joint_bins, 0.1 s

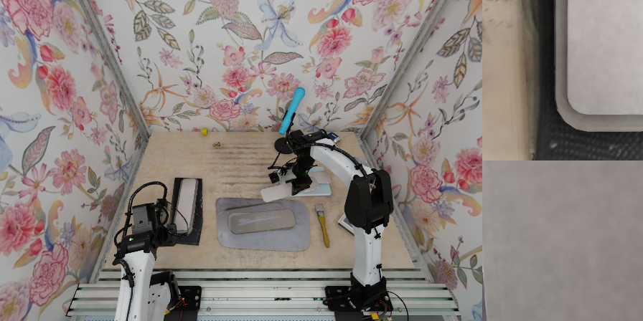R joints 22 121 107 -76 -11 -85, 366 -123 105, -8 18 -98, 96 28 -3, 57. L joints 14 41 30 -50 6 11, 187 330 93, 49 1 -87, 2 -100 0, 38. Camera -124 67 863, 64 1 -77, 0 -100 -1

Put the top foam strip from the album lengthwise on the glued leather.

141 121 115 138 129 144 146 128 128 128 128 128 128 106
